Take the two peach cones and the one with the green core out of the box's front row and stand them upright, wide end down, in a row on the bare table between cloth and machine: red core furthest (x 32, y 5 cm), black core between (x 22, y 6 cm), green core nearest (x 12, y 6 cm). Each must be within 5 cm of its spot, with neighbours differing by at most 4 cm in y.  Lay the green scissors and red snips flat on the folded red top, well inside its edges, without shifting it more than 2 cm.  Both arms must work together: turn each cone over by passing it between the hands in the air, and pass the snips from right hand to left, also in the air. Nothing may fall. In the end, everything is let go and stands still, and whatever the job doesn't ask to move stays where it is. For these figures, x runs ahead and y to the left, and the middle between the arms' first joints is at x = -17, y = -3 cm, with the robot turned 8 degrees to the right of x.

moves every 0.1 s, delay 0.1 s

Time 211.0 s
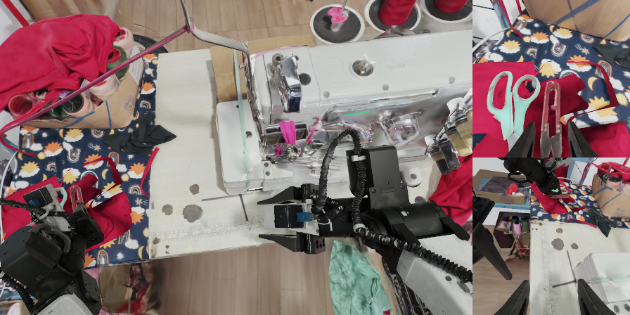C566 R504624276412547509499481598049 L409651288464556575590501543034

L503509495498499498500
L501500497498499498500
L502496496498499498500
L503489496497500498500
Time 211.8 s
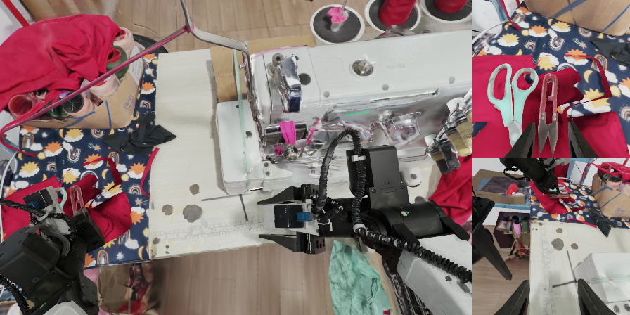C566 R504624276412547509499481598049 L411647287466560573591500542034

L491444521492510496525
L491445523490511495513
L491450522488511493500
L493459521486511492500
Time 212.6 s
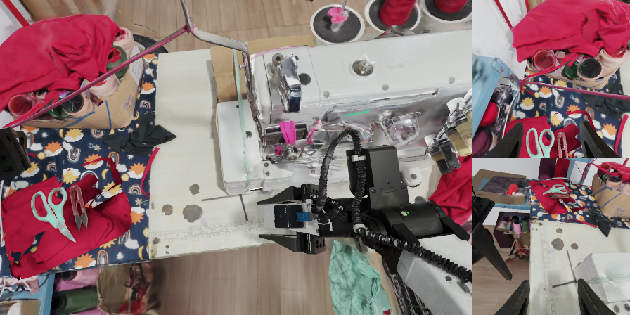C566 R504624276412547509499481598049 L396607310476565572596504528058

L515491531486509492500
L518501528486508493500
L514504516488505494500
L513506517489504496500
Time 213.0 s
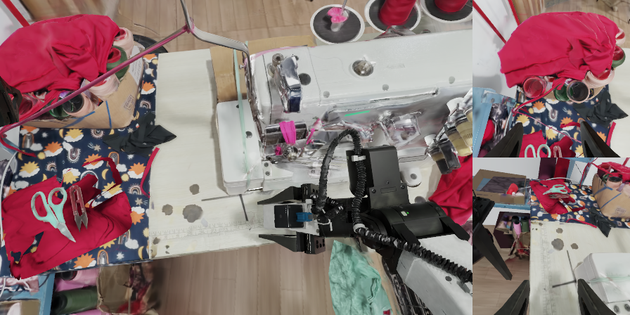C566 R504624276412547509499481598049 L397600325486571569598502519058

L514508519489504497500
L516508530490505498500
L515509521492504498500
L515514518492503499500
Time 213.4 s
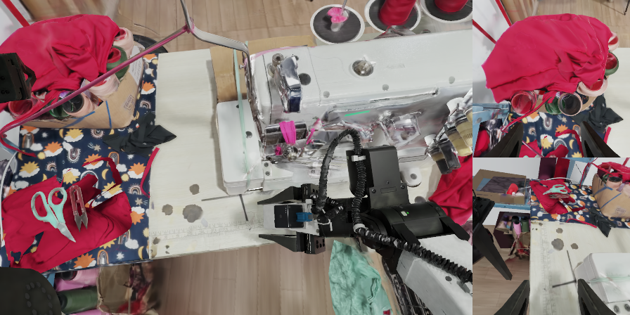C566 R504624276412547509499481598049 L400601335490575565599502513058

L515515518493503499500
L515514528494504501500
L515513522495503500500
L518520517494503500500
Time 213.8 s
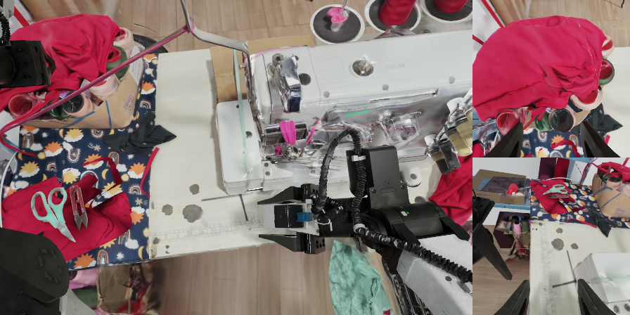C566 R504624276412547509499481598049 L405605345493577564600503507058

L519524512494503500500
L518524513495503500500
L517524514495503500500
L514524511496502500500
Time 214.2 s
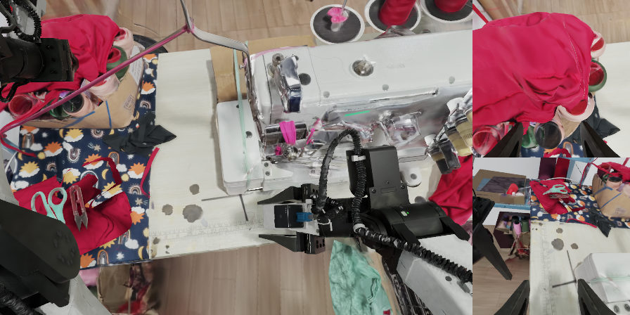C566 R504624276412547509499481598049 L411611350496579561600504502058

L510521508496501500500
L507517505497501500500
L506517504496501499500
L506518502496501499500
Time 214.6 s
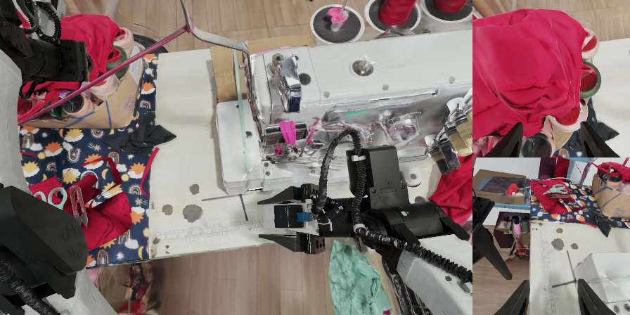C566 R504624276412547509499481598049 L415615353497580560600505499058

L506519502495500499500
L507517501496501499500
L507516501496501499500
L506517501496501499500
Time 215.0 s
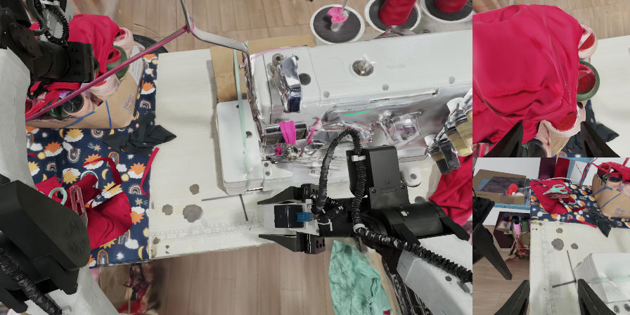C566 R504624276412547509499481598049 L417617354498581559600504497058

L504516500496500499500
L503515499496500499500
L502513498496499499500
L501512498496499499500
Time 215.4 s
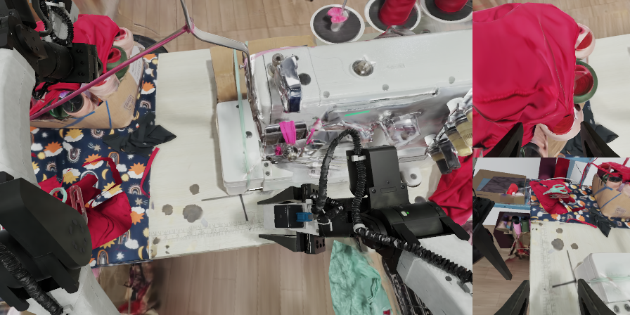C566 R504624276412547509499481598049 L418619354499581559600504497058

L501512498496499499500
L501512498496500499500
L501510498497500499500
L501506498
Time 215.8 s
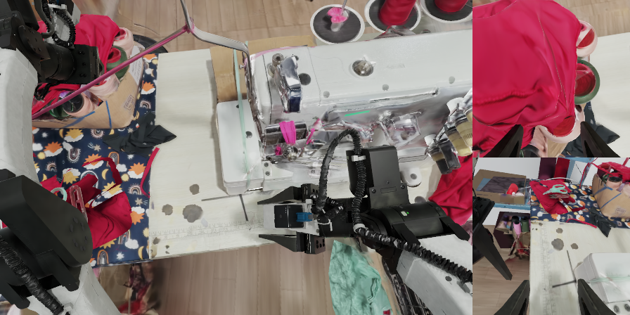C566 R504624276412547509499481598049 L418621354499582557600504497058

L501502497
L501501497
L501501497
L501500498
L501500498
L501500498
L501500498
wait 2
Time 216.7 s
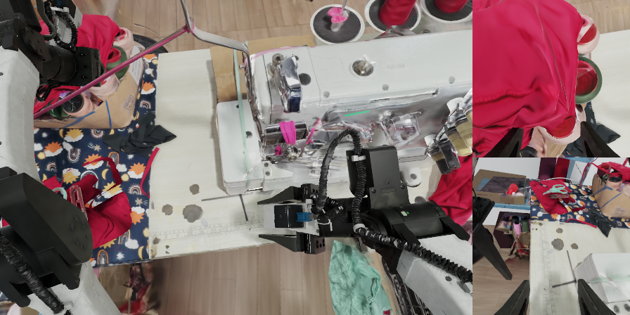C566 R504624276412547509499481598049 L418622354499583556600503497058

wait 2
L500498500
L503500501496502499500
L506502501493505498500
L505502509494506498500
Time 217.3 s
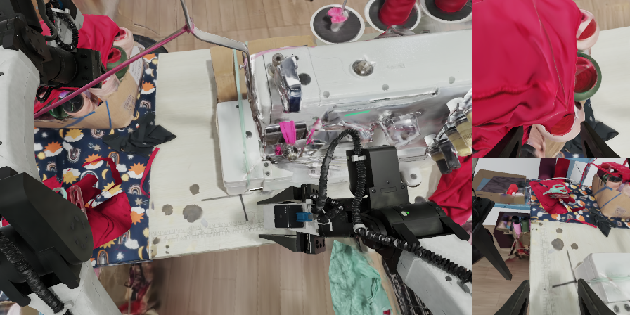C566 R504624276412547509499481598049 L418622354500584554600503496058

L504504514496506499500
L504511509497506499500
L504514504498505499500
L504512499499504499500
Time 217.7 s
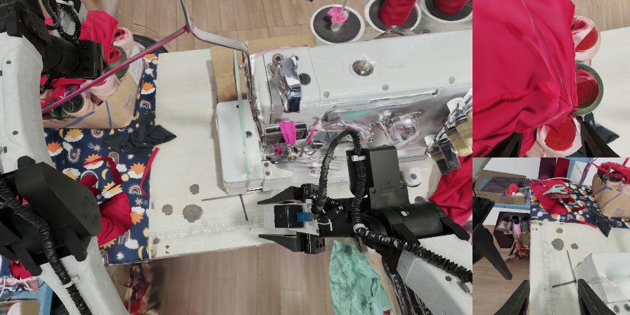C566 R504624276412547509499481598049 L419623357502586551600502494058

L504511500500504498500
L503505502502503499500
L502497506504503500500
L502495506505503500500
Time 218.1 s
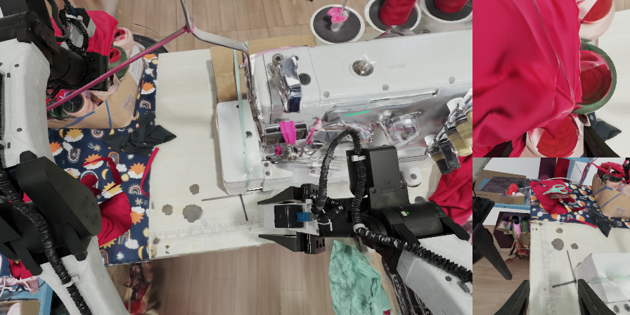C566 R504624276412547509499481598049 L420631355504589545600499493058

L501494506505503500500
L502494505505503500500
L501488507506503500500
L501486507507503501500
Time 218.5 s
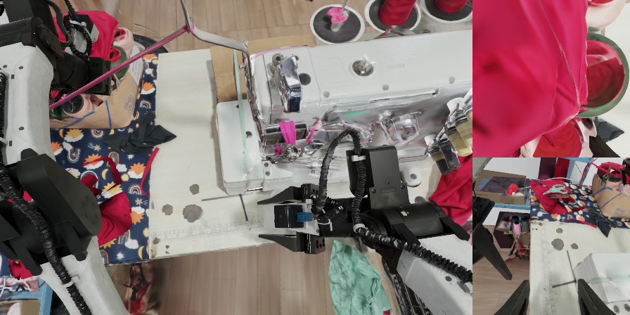C566 R504624276412547509499481598049 L420633354504590544600499493058

L501486506506503501500
L501486506506503501500
L502486504505503500500
L502486504505503500500
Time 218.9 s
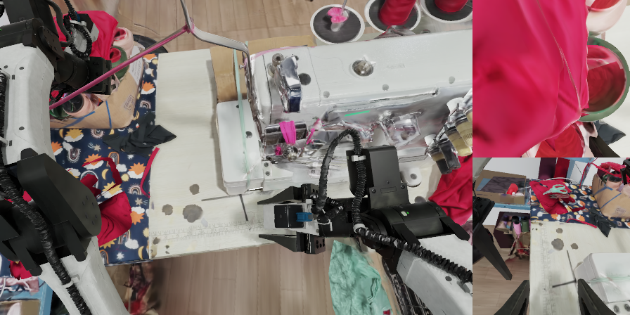C566 R504624276412547509499481598049 L420633355504589545600499493058

L501486503504503500500
L500487503504502500500
L499488502504501501500
L499489502503500501500
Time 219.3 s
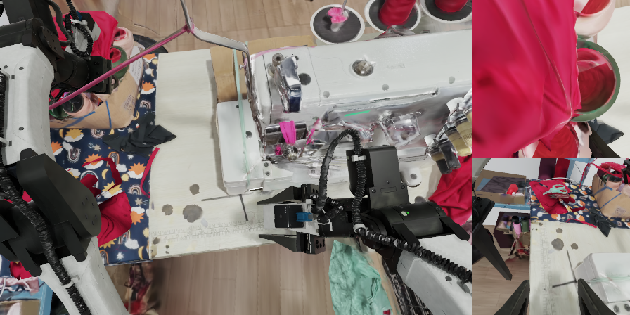C566 R504624276412547509499481598049 L420633356506589546600498490058

L498492501
L498499501
L498503501
L499503501
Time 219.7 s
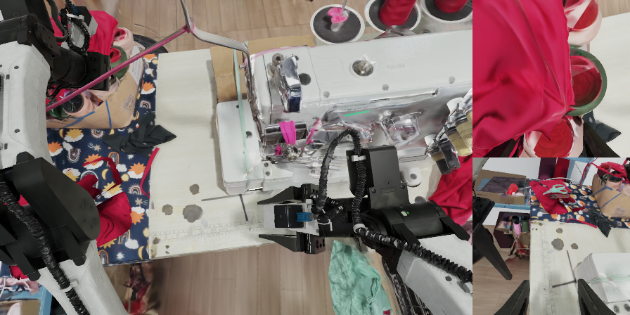C566 R504624276412547509499481598049 L420629356505587549599500490058

L499503501
L499502501
L499502501
L499503501
L499503501
L500504500
L500505500
L500506499
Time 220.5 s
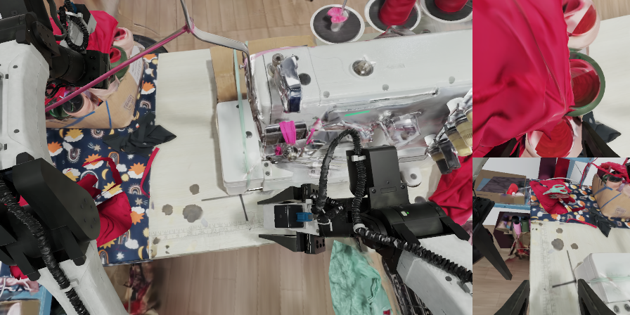C566 R504624276412547509499481598049 L420628356505587549599500490058

L500506499
L500506498499499499489
L501506496498499499489
L501506496498500499494
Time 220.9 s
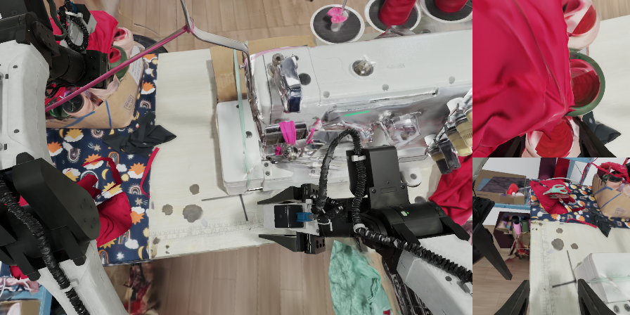C566 R504624276412547509499481598049 L420628356505587549599500490050

L501506496
L501506496
L502506496
L502506496
L502505497
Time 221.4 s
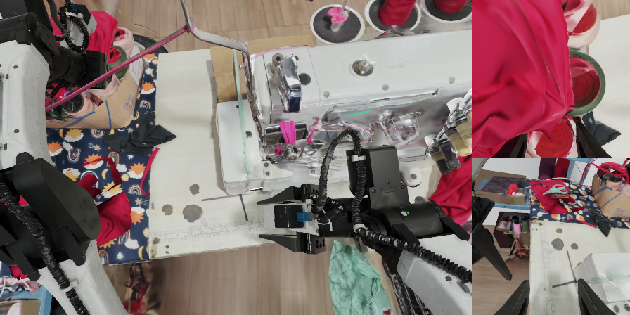C566 R504624276412547509499481598049 L420629356505587549599500490048

L501502498
hold
hold
L500497500
